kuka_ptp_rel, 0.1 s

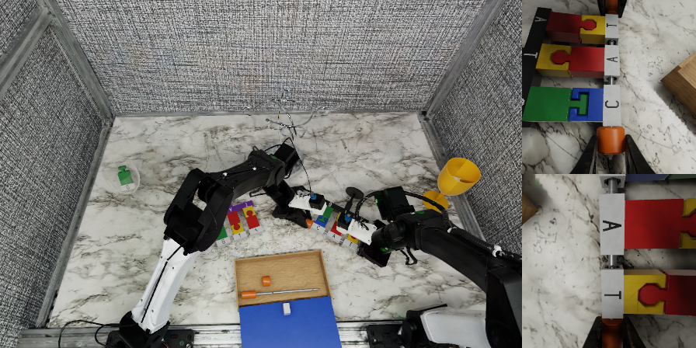R joints 11 77 34 -36 -13 -46, 218 -228 22, 15 24 -96, 85 -53 0, 17. L joints -38 139 106 -50 45 79, 307 -85 24, -37 -61 -70, -86 51 1, 23. Camera -92 49 844, 57 -1 -82, -2 -100 0

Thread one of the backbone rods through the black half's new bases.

R: GRIP(0.0)
L: PTP_REL {A1 -0.01, A2 -0.05, A3 -0.19, A4 0.16, A5 0.00, A6 -0.03}
L: GRIP(0.0)
